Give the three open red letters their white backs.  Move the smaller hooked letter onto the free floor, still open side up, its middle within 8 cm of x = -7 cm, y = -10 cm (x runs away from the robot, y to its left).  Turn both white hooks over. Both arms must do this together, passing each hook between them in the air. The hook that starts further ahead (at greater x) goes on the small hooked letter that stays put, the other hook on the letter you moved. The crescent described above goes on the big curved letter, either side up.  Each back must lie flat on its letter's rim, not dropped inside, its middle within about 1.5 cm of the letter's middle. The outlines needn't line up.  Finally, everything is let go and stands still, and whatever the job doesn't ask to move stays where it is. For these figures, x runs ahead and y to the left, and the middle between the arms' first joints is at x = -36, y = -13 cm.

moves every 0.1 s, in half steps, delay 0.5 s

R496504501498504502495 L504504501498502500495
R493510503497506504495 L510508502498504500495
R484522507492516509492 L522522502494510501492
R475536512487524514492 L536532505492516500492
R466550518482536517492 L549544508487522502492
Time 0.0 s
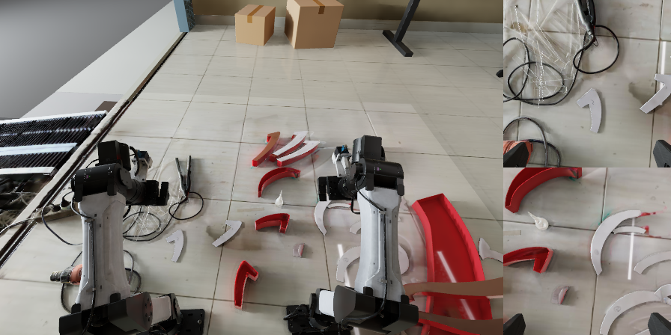C547 R564639354500588548600499502095 L425640350500588547600499502095

R463558521480544521492 L557550513487526502492
R475544515485538515492 L540536514493518503492
R479540514486540511492 L540540514493520505492
R477540516486544511492 L546542517493522505492
R477538514486536510492 L544538515493520505492
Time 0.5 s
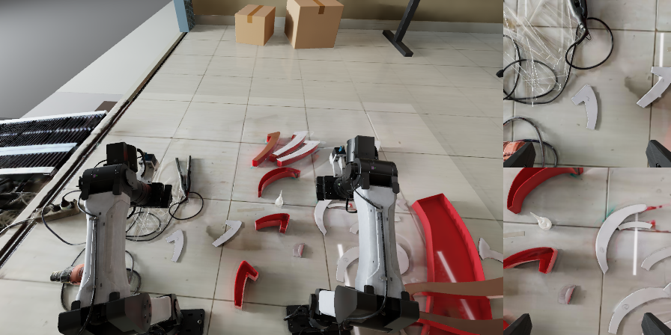C547 R561642354499590545600503496084 L429644349503590543600499497083

R477546514484540509492 L546544517491522504492
R475550513484544507492 L550548516489524504492
R477540512487538504492 L544540515491522504494
R475544512487542504494 L548546513491522506500
R477546514487546502500 L550550514491524506500
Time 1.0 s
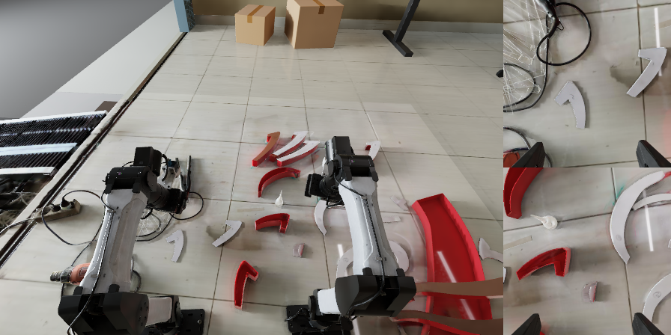C547 R554650358498594535596511475070 L440653350508594534598499481068

R480542510488540500500 L547544511493522507500
R479546512488542500500 L548548513491522506500
R479548512488546498500 L552550514491522506500
R482542509489542496500 L546546513491520506500
R480546508489544496500 L551552512488522508500
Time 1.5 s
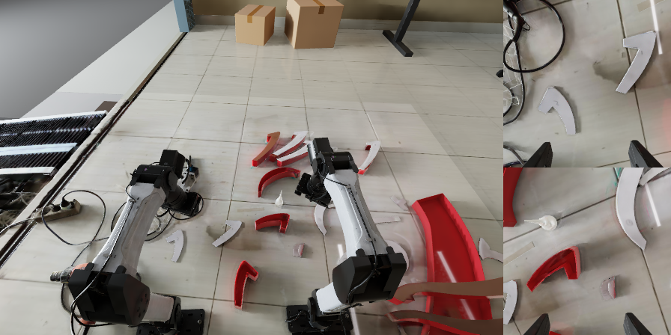C547 R548658360500596527588513454058 L449662352510596525594499467059

R478548510489546494500 L553554512488522508500
R482542509491542492500 L549548509490522508500
R480544508492542490500 L553550510490522508500
R482542511494546491500 L555550513490522508500
R484534509496542489500 L549544511492520509500
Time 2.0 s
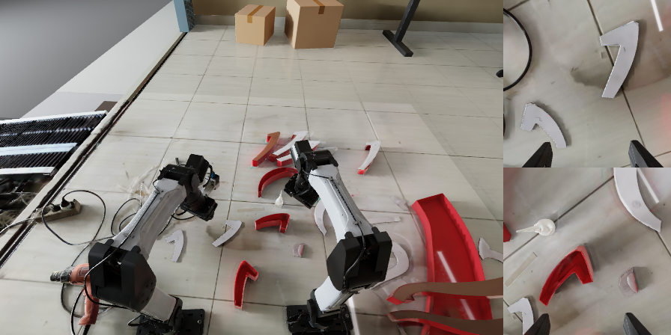C547 R542665363504598520575510435057 L460672354509598515588499453059

R484534511496542489500 L544540515495516507500
R485528513498540487500 L536532515497514506500
R488524512500538488500 L531528516499512504500
R492518509500530488500 L526522515499510504500
R495516505500528488500 L520520512500508502500
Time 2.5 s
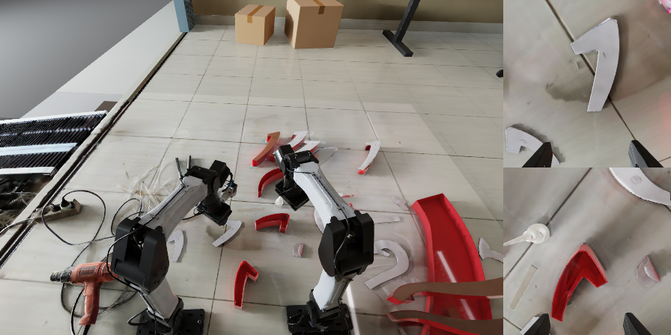C547 R536674366510599513557505418057 L471684354505600504581498441059

R495512507500524488500 L516516511500506502500
R495512505498522489500 L515514509
R497512504498520489500 L513514507500506502500
R500512502498518489500 L513512507500506502500
R504508499498514489500 L509510504
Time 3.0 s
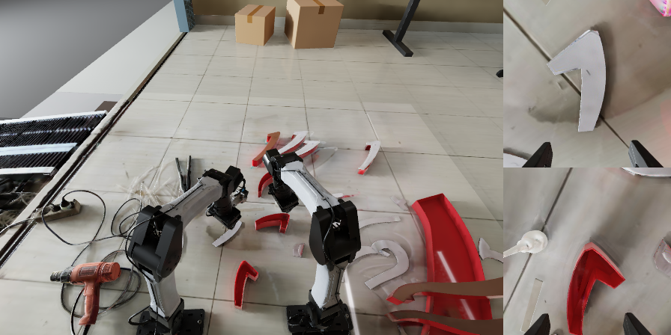C547 R531681368515598509540502408057 L477692355502600500576499435059

R502508498498512489500 L506512503
R500508500496512487500 L504512503
R502506500496510489500 L502512500
R505504497496506489500 L500512498
R512502490496504489500 L499512496
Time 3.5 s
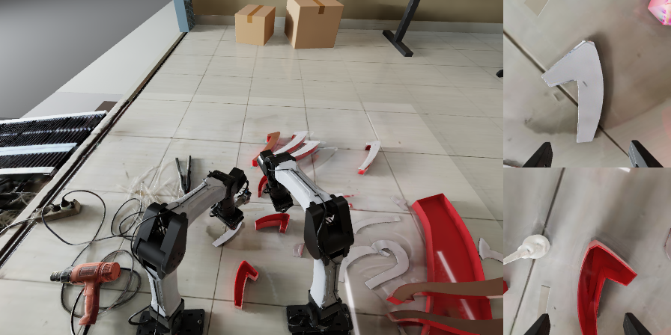C547 R529684369518598508528502404057 L479694356501600500574499433059

R512498490496502491500 L499510494495502503500
R512498490496500491500 L498510491495502503500
R512500490494500491500 L498510491495502503500
R512500490494500491500 L498510491495502503500
R512498490494500491500 L498510491495502503500
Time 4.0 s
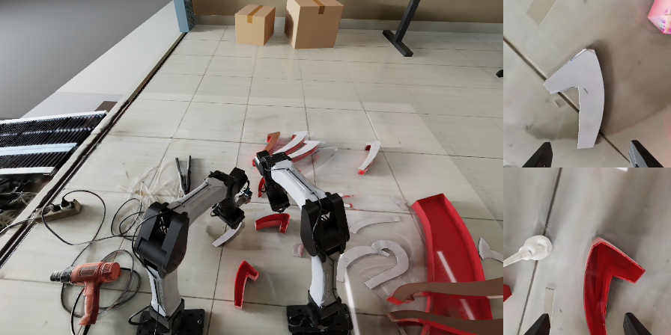C547 R527685371519598507523503403057 L480695357502600502574499433059

R512498490494500491500 L497508493495502503500
R512498490494500491500 L499508494495502503500
R512498490496500491500 L499506494
R512498490494500491500 L499502494
R510500490496500491500 L499502496
R508500489495500493500 L499502496
R508500491495500493500 L499500496
R508500489495500493500 L499502496
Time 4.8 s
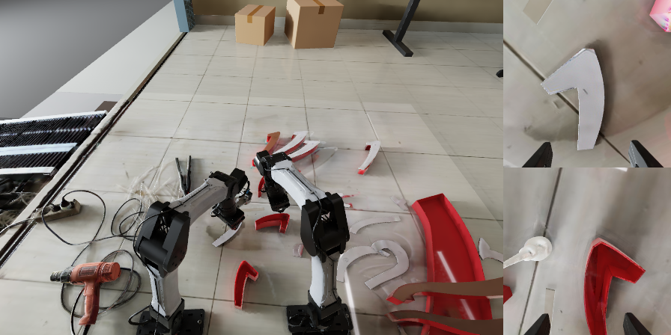C547 R527685371520598507522503403057 L480696357502600501574499433059

R508500489495500493500 L499502496
R508500489495500493500 L499502496
R508500489495500493500 L499500496
R508500489495500493500 L499502496
R506500491495500495500 L499500496
R505502495 L499500496
R502502498 L497500495
L499500496
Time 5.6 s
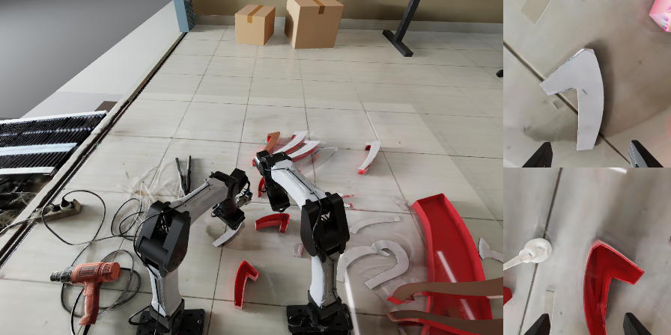C547 R528685371521598507522503403057 L480696357501600500574499433059

L499500496
L497500495
L497500495
L497506495
L497512495
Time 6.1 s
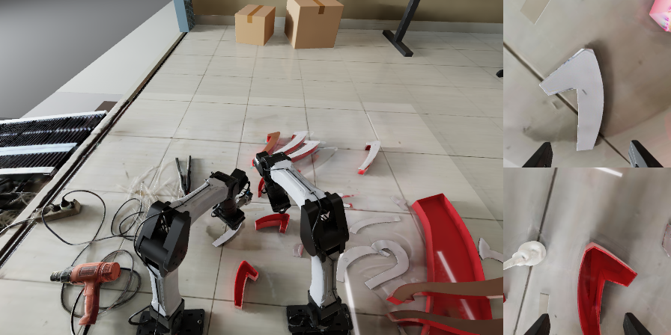C547 R528685369523597505522500403057 L480696357501600500574499433059

L497530493
L497544493
L499554496
L500552500
L503542507
L506534509
L506528509
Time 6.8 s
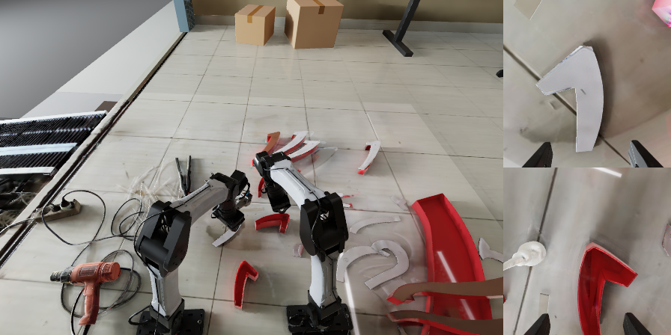C547 R528685370523597505522500403057 L480699356501600499574499432059

L505524507
L503520505
L503520505
L501520504
L502518502
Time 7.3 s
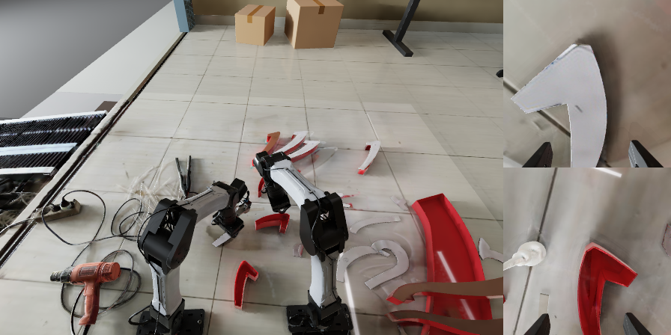C547 R528685370523597505522500403057 L479708355500600498574499432059

L500516500
L502514500
L502514502
L500514502
L500514502
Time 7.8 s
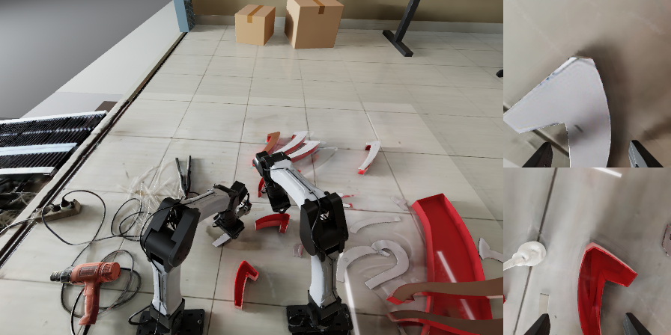C547 R528685370523597505522500403057 L479712355501600499574499432059

L500514502
L500514502
L500514502
L500514502
L500514502
L500514502
L500514502
L500514502
L500514502
L500514502
L500514502500500500495
L500514502500500500495
L500514502500500500492
L500514500500500500492
L500514500500500500492
L498514498500500500492
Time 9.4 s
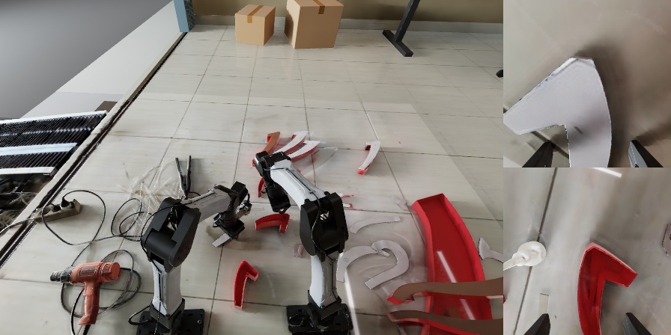C547 R528685370523597505522500403057 L479712355500600500573500432058

L498514498498500500492
L498514498498500500492
L498514498498500502492
L496514497498500502492
L497514495498500502492
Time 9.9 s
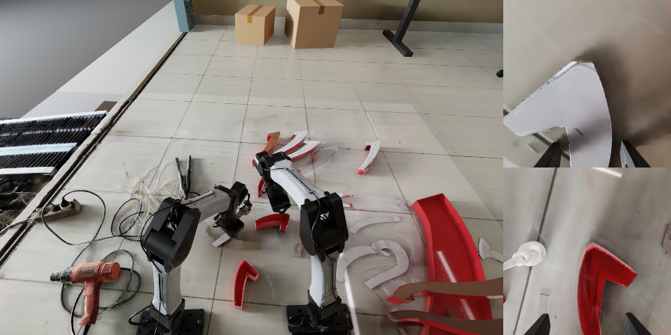C547 R528685370523597505522500403057 L480712356500600500573500432045

L497514495498500502492
L495514495498500502492
L495514495498500502495
L495514495498500502495
L495514495498500502506
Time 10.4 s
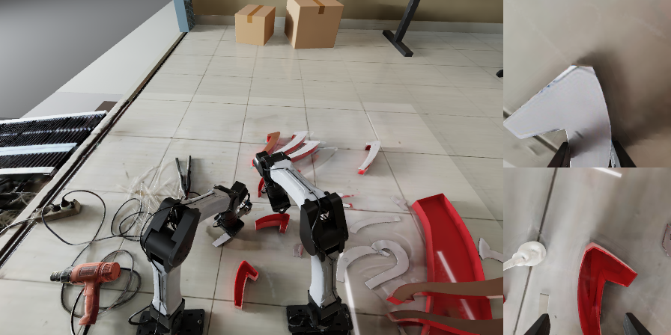C547 R528685370523597505522500403057 L480712356501600501573500432031

L495514495
L495514495
L495514495
L495514495
L495514495
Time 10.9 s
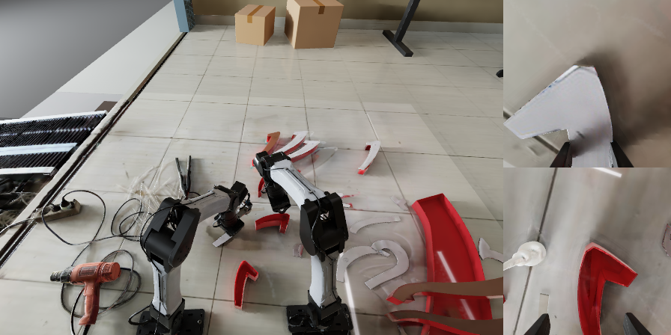C547 R528685370523597505522500403057 L480712356501600501573500432029

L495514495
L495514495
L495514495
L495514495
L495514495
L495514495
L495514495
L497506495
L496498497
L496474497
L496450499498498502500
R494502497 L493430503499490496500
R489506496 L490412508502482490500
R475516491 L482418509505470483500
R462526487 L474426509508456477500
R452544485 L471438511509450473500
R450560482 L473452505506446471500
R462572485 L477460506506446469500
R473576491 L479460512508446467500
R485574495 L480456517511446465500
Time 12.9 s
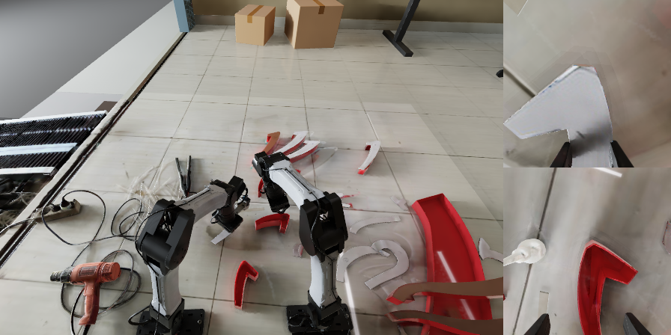C547 R527685369523597506523500403057 L478704357504600501578498437029

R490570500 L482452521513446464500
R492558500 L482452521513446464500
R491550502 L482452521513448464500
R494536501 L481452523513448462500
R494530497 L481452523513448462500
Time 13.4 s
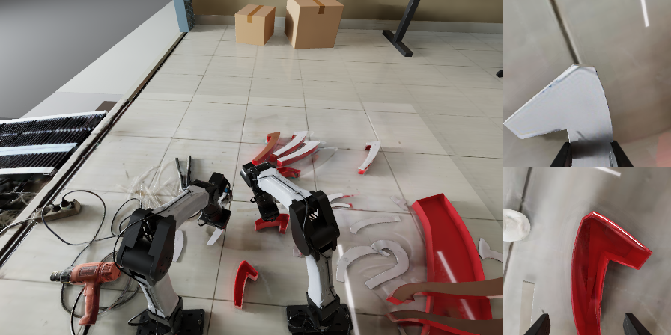C547 R519696366524597504523498403057 L471700357516599506592488464029

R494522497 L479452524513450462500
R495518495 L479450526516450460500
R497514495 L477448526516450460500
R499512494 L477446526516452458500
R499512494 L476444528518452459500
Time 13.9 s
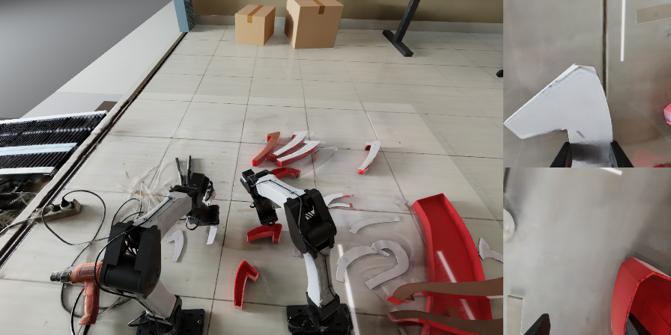C547 R519704367524597505522500403057 L464696359529594518596472494029

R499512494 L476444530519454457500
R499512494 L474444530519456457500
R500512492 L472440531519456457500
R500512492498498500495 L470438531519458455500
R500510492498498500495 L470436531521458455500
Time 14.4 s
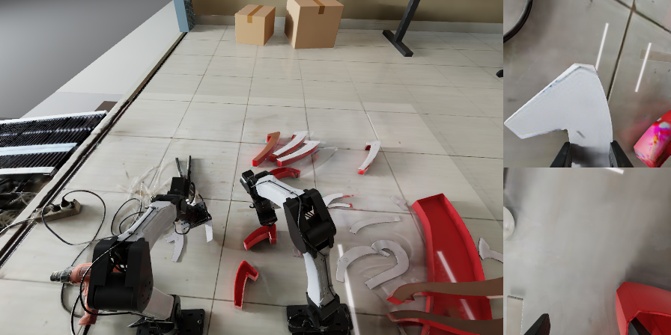C547 R518705367523597506522500403057 L457693361538587532586454522029

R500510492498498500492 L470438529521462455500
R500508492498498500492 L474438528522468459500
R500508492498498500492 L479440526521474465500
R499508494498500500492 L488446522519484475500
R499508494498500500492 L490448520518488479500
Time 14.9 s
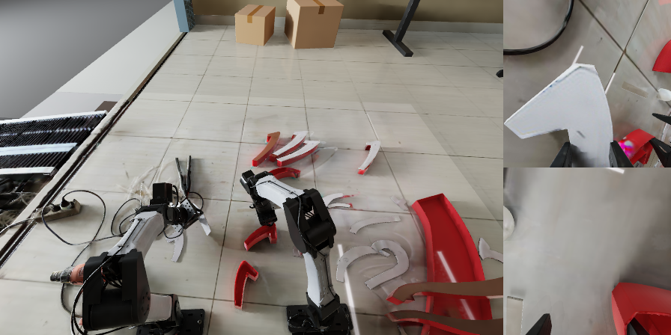C547 R518705367523597506522501403054 L450689363544576548564436542029

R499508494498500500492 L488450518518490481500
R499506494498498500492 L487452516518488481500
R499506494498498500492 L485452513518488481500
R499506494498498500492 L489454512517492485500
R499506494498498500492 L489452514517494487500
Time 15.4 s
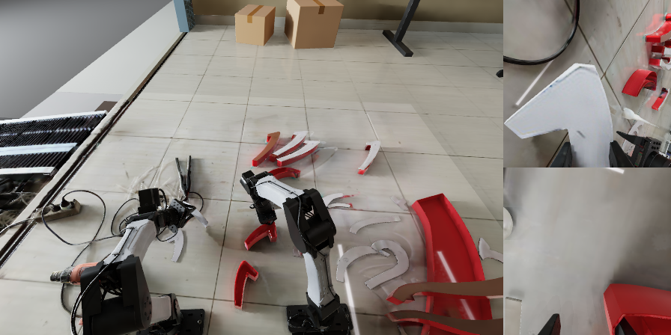C547 R518705367523597506522501403040 L445685366547565560541424550029

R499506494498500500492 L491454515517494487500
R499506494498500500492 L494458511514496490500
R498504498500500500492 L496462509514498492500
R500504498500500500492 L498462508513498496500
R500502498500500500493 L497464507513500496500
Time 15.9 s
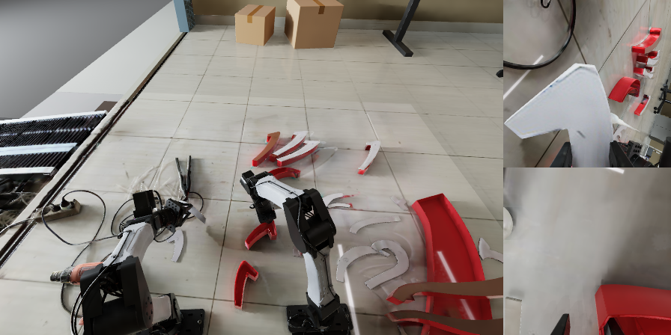C547 R518706367523597506522500403026 L442684367548559565530419551029

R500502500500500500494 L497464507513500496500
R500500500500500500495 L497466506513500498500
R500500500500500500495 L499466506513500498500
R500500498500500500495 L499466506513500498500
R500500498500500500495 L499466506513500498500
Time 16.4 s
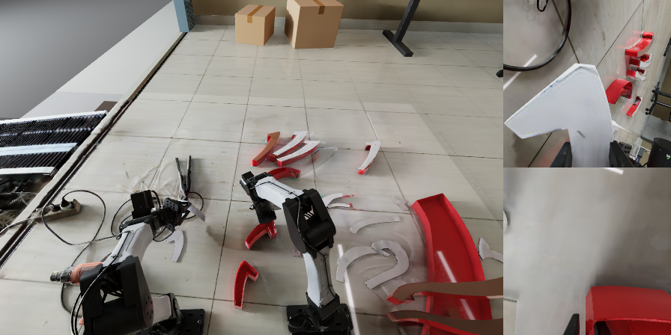C547 R518706366524597505523500403012 L441682367548556567526418550029

R500500498500500500495 L499466506513500498500
R500500498500500500506 L499466506513500498500
L499470506513500498500
L497480506508500500500
L497490504
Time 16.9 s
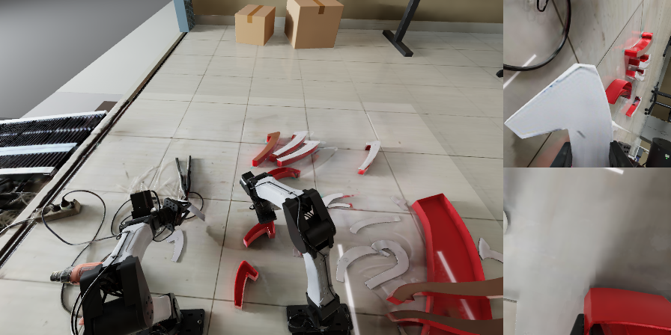C547 R518706366524597506523500403006 L441682367548556567526418551029

hold
hold
R500494498
R500488498
R498470498
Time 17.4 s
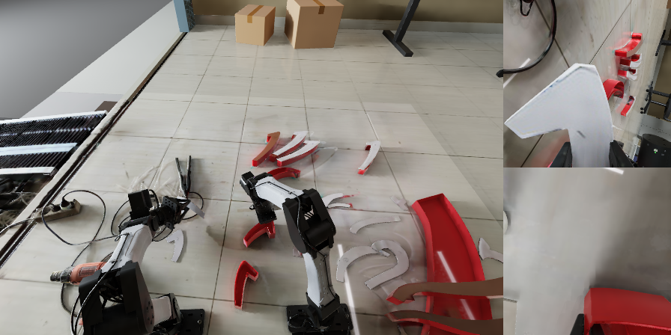C547 R518706366524597506523500403006 L441678368548552570525415546029

R494452497500498500500
R476440497500490500500
R457428500504482503500
R433438499506472503500
R422454493506464503500
R436466494504470503500
R443484499504472501500
R450496505504474501500
R456504506504478501500
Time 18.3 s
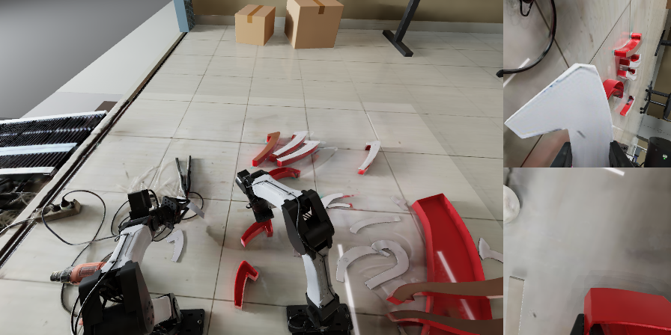C547 R514702366523597507528500404006 L441678368548552570525415546029

R464512509504482501500
R471516515506488503500
R479518516506492503500
R485516515504494501500
R492518511502494500500
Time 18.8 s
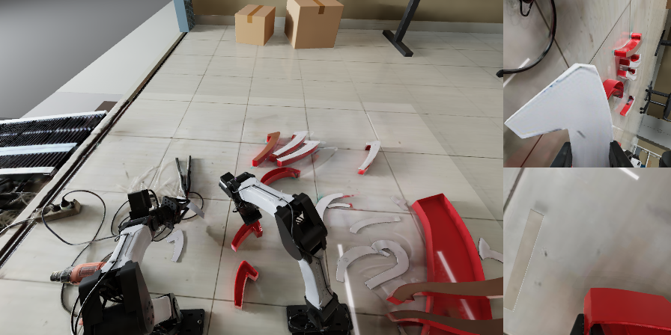C547 R501699363520597512545502411006 L441678368548552570525415546029

R495518507
R497518507
R497516507
R496514509
R497512507
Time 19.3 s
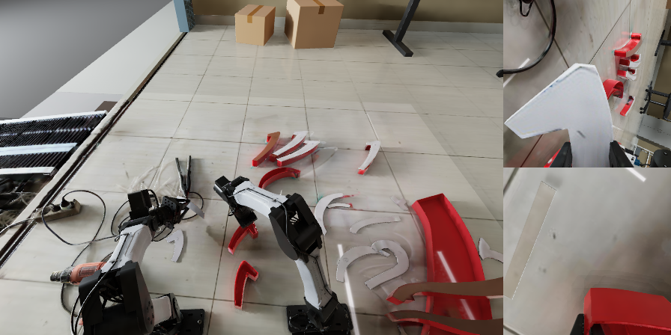C547 R497703363518597515551504414006 L441678368548552570525415546029

R497508507
R497506507
R497506507
R497506507
R498506508
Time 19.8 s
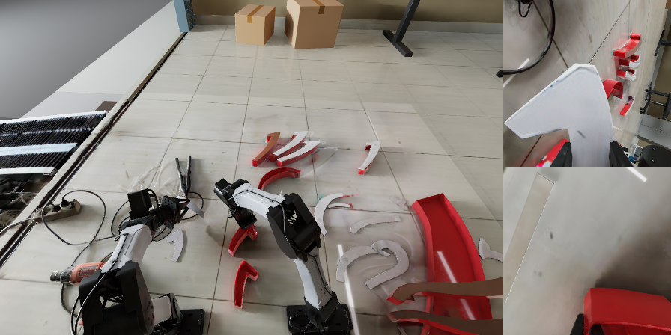C547 R497706363518597515551504414006 L441678368548552570525415546029

R497506507
R497506507
R498506508
R499504506
R499504506
R499504506
R499504506
R499504506
R499504506502500498514
R499504506502500498512
R499502504502500498508
hold
R502494498
R502494498
R501484496
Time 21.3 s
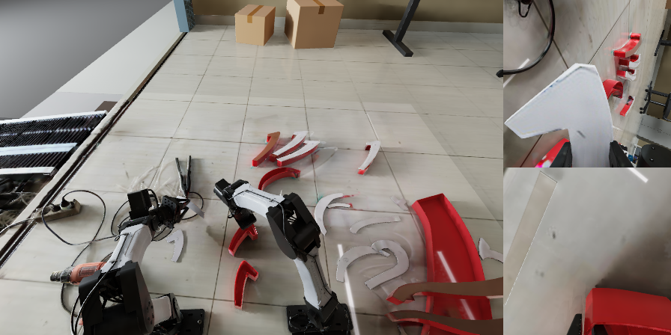C547 R496707364518597516552504415014 L441678368548552570525415546029

R499476496
R493454493500500502500
R490432490499502504500
R486414489501504515500
R487406485501508525500
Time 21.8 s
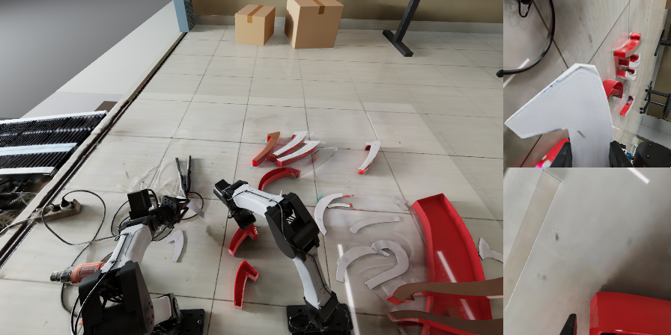C547 R496708365518597516552505415018 L441678368548552570525415546029

R492412480501510539540
R493418482501512549540
R496432481501512557535
R494442489501514559514
R485444491504510564507
R476440495507508567500
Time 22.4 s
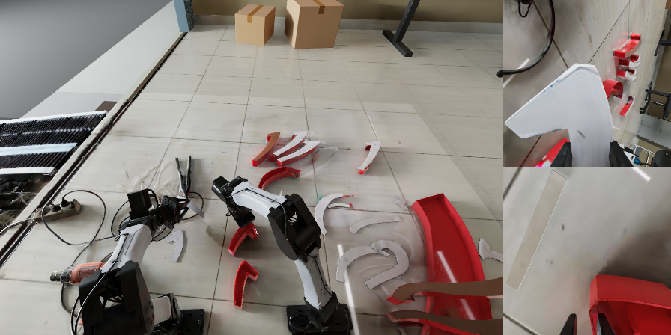C547 R494701363514598516553506415026 L441678368548552570525415546029

R474438495511504567500
R472432499513502568500
R471430501517500569500
R471428503519498569500
R473426503522496567500
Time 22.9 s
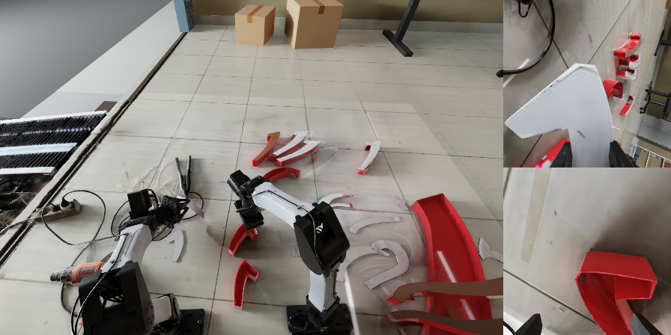C547 R497694359488598516543519412069 L441678368548552570525415546029

R471420503524492568500
R471418503528490568500 L509498498501502496500
R473414503530486567500 L517496495502504492500
R473412503532482565500 L539490489503508482500
R473406503536480564500 L560482483503512472500
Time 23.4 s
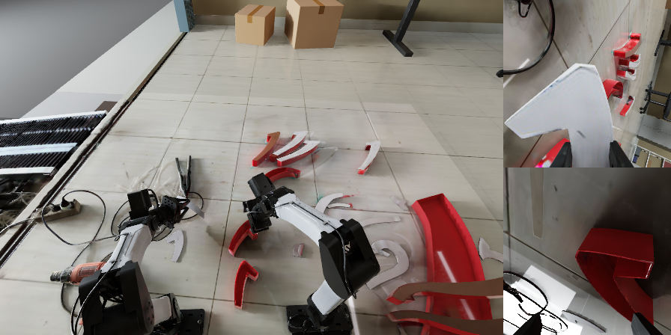C547 R497689356458588521531536412069 L441678368548552570525415546029

R476406499539476561500 L582478475503516464500
R478404496542474557500 L597476470502522458500
R480410500536478548500 L578482476501518464500
R480410496538474544500 L576478476499520463500
R483408495542472545500 L580474475497524461500
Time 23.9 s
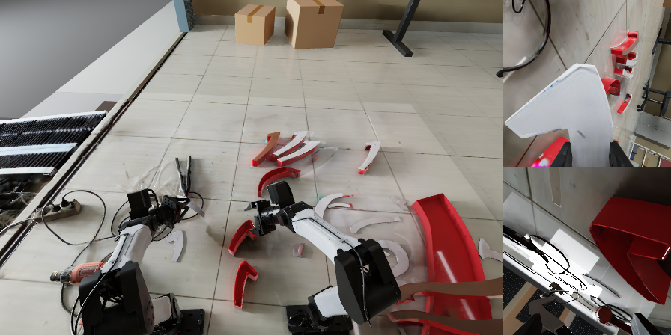C547 R497684355432568527519552417069 L442677368551550570523413544029

R489418494538476538500 L570480477496522469500
R490416490541472539500 L574478474494526466500
R490412486546468537500 L579476472492530466500
R492422486539474532500 L566488474491524472500
R495426485539470530500 L568492472487528473500
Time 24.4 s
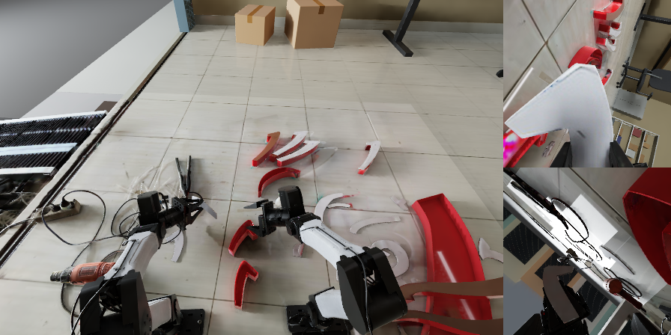C547 R495679354416546528511566426069 L457673365567536564510409541029

R495430483541468528500 L569490471485530473500
R497440485536472525500 L560494475486528477500
R492442480535472521500 L556494474488528479500
R488442477533474521500 L549492477487526481500
R490446480529478518500 L545494478489522484500
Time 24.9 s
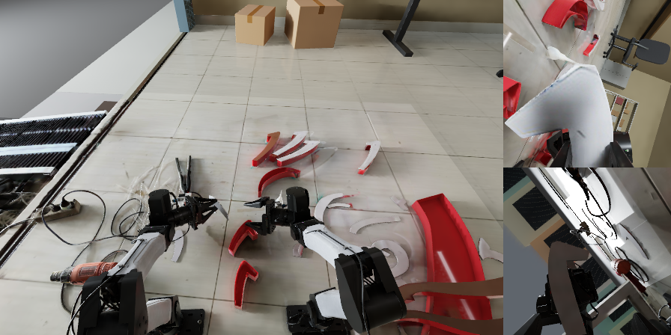C547 R494672354407526524506578438069 L470667361582524552500409541029

R481452480524482515500 L536494483490518486500
R478456479520484512500 L525494488494512491500
R474460479517486509500 L522498490493510493500
R477464481515488507500 L516502491495508495500
R481468484513492507500 L514502492494506497500
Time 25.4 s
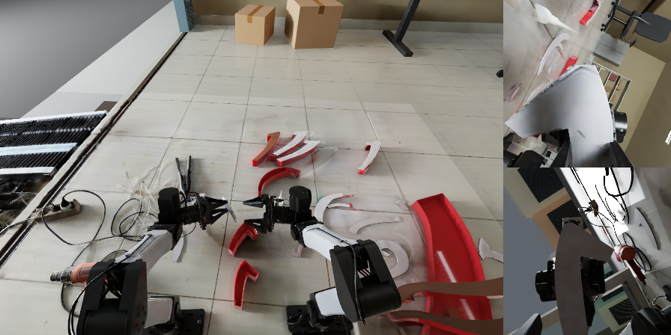C547 R493667353402514516504586450069 L480665358592516536497412547029

R482470488511494506500 L509504494496504497500
R483468491511496506500 L509504496496504497500
R485470493511496506500 L509504496496504497500
R487472493509498506500 L509506494494504499500
R491472494509496506500 L509506496494504499500
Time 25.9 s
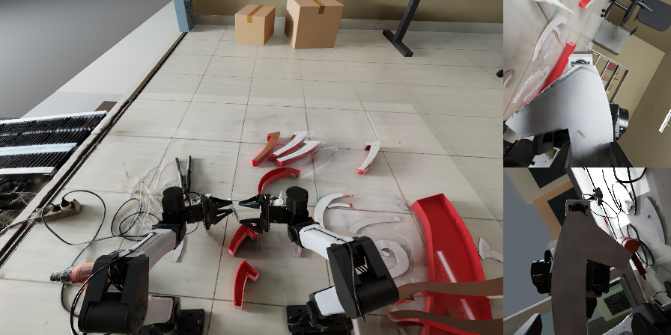C547 R489665351401510511503589455069 L483664357594512531496413548029

R495472495509496506500 L507508495494504499500
R497474495509496504500 L507506495494504499500
R497474495511496504500 L507508495494502499500
R497472495511496504500 L507508495494502499500
R497472493511496506500 L507508495494502499500
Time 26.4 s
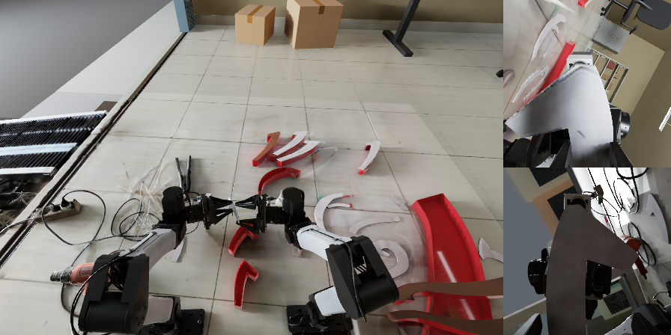C547 R487664350401509511503589455069 L483663357595512530495412548029

R497472493511496506500 L507508495494502499500
R497472493511494506500 L507508495494502499500
R497474493509494504500 L507508495494502499500
R497474493509494504500 L507508495
R497474493509494504500 L505508497
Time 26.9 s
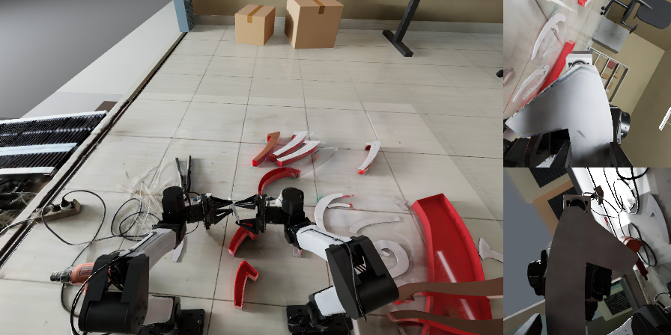C547 R486664350401509511503589455069 L484663357595511530495412548029

R497472493511494506500 L502508498
R497472493511494506500 L500506498
R497472493511494506500 L500506498
R498472491511494504500 L500506498
R498472491511494504500 L500504498
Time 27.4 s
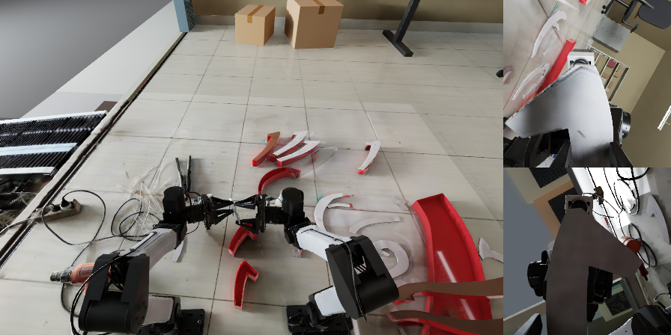C547 R486664350401509512503589455069 L484663356595511529496413549029

R500472492509494506500 L500506498
R498472491511494506500 L500506498
R498472491511494506500 L500506498
R498472491511494504500 L500506498
R500472492509494504500 L500506498
R498472491509494504500 L500506498
R498472491511494506500 L500506498
R497470493511494506500 L500506498
R497470493511494506500 L500504498
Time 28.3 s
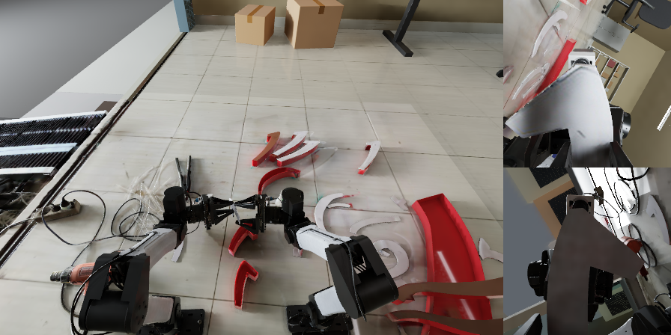C547 R486664350401509512503589455069 L484663356595511529495413550029

R498470491511494506500
R498470491511494506500
R498470491511494506500
R498470491511494506500
R498470491511494506500
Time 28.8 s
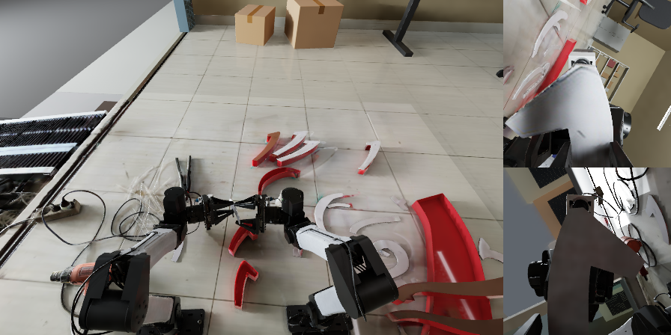C547 R486664350401509512503589455069 L484664356595511529495414550029

R500474492509494504500
R500476492509496504500
R499480494507496503500
R499482496507496503500
R499484496506498503500
R499486496
R499488496
